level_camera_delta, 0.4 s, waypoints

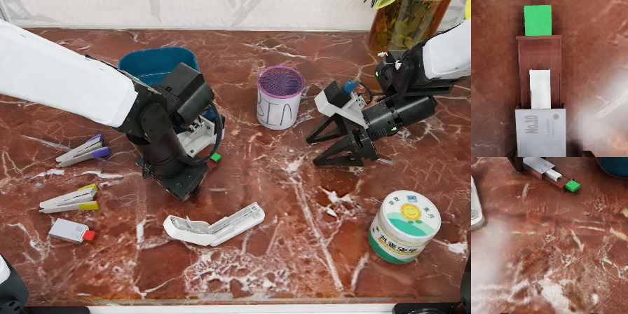R 154 522 465, -84 53 -10, -11 2 99, 50. L -75 556 408, 17 96 21, 77 0 -64, 41. Camera 571, 2 76 65, 100 -2 0

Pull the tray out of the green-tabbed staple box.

L515471512488500510495
